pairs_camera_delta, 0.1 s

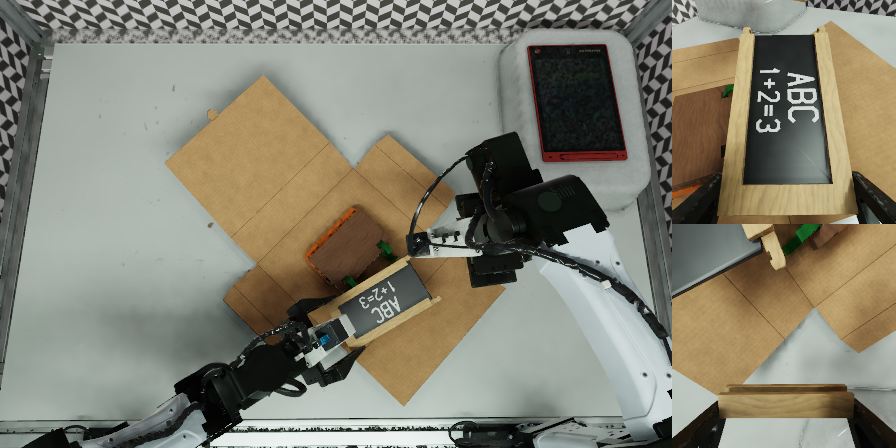R 206 29 735, -3 17 99, -14 -98 16, 84. L 12 158 766, 76 -35 54, 50 85 -16, 84. Camera 851, 1 -25 -97

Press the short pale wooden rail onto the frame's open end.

R: position x=-21 y=+15 z=+1 rotation rx=-0.4 ry=-6.5 rz=-13.0 grip=-15 | L: position x=+0 y=+0 z=+0 rotation rx=+0.0 ry=+0.1 rz=+0.0 grip=-15
